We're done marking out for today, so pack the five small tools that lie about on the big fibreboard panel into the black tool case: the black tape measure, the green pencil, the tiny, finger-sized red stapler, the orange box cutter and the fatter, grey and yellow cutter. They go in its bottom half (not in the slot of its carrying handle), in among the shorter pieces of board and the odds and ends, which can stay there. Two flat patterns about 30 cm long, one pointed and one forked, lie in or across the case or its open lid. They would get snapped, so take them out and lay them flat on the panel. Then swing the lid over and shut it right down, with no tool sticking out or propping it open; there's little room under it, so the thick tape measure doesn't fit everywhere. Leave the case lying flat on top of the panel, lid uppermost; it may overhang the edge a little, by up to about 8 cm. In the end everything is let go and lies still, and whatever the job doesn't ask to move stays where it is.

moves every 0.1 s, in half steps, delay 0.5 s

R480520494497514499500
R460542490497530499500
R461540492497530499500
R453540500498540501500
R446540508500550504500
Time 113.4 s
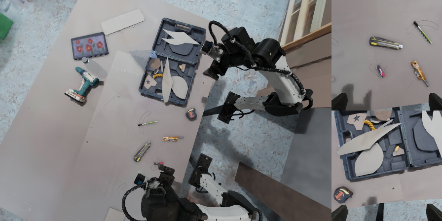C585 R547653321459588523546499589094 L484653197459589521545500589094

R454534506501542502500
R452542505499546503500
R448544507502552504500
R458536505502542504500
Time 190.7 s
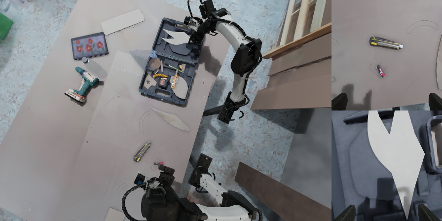C585 R538705389460590516542502591075 L484653197459589521545500589094

R511502508499494498500
R511504508
R510504506499494498500
R506504499
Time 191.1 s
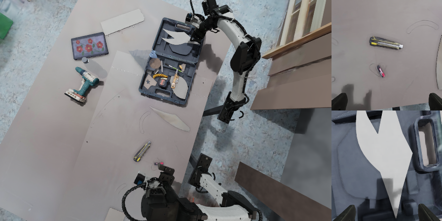C585 R541705393461590517543501591075 L484653197459589521545500589094

R504504494499494498500
R500504491497494499500
R500504491497494499500
R500504491497494499500
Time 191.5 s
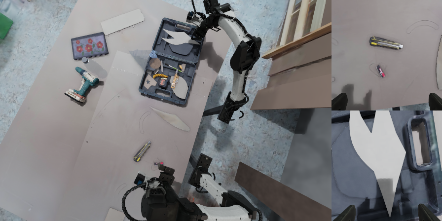C585 R543705396461590518543500590075 L484653197459589521545500589094

R500504491497494499500
R499504494
R499502494
R498502496
hold
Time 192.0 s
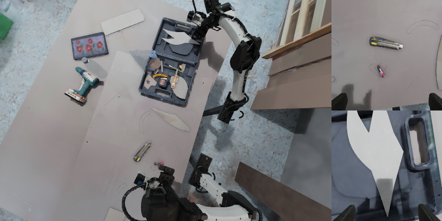C585 R544705396461590518543500590075 L484653197459589521545500589094

hold
hold
hold
hold
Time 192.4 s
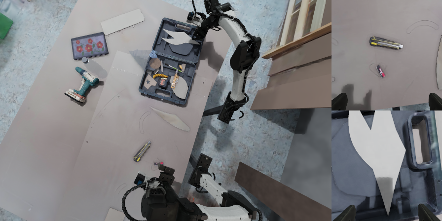C585 R544706396462591517541500591075 L484653197459589521545500589094

hold
R518520496501498502470
R540540490499496503470
R545546487499496503484
R538536495506494504500
R520518508515492508500
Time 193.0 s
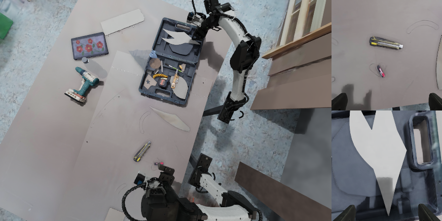C585 R544706395461591516540501591075 L484653197459589521545500589094

R509512509517492507500
R505498511517492507500
R494492516517494507500
R486492518516496506500
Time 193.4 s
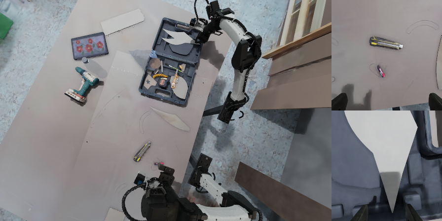C585 R552717392463592508541508591045 L484653197459589521545500589094

R485498514513498505500
R485504510511498504500
R485508505508498503500
R486510502506498504500
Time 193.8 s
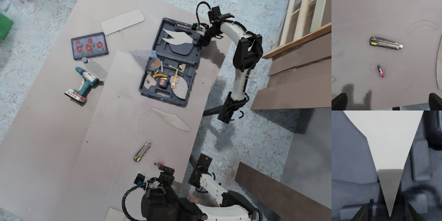C585 R554723391461592508538508592045 L484653197459589521545500589094

R486514502
R487520500
R486522498
R488522497
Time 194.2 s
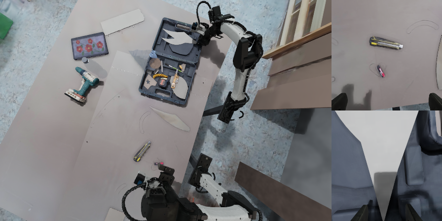C585 R553723393460591512537504593045 L484653197459589521545500589094

R487520495
R488516494
R488512494
R488512493
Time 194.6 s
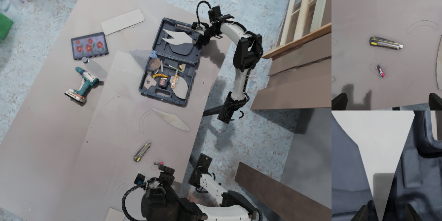C585 R552724394459590513537503593045 L484653197459589521545500589094

R488512493
R488510494
R490504498
R491500500
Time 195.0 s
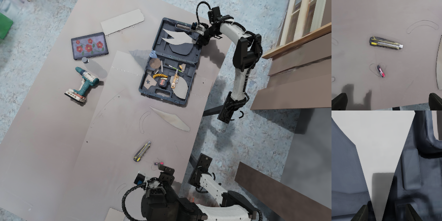C585 R552724395459590513537503593045 L484653197459589521545500589094

hold
hold
hold
hold
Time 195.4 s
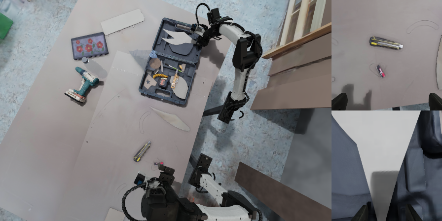C585 R551726394459590513536503593045 L484653197459589521545500589094

R502498499499502498494
R502498499499502498494
R502498499499502498488
R502498499500500500488
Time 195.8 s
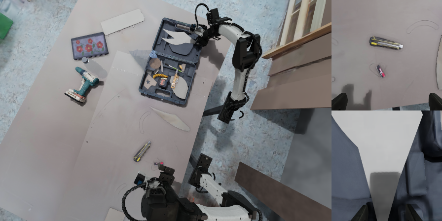C585 R551726394458590514536503593045 L484653197459589521545500589094

R502498499500500500488
R502498499499500498488
R502498499500500500488
R502498499500500500488
R502498499500500500494
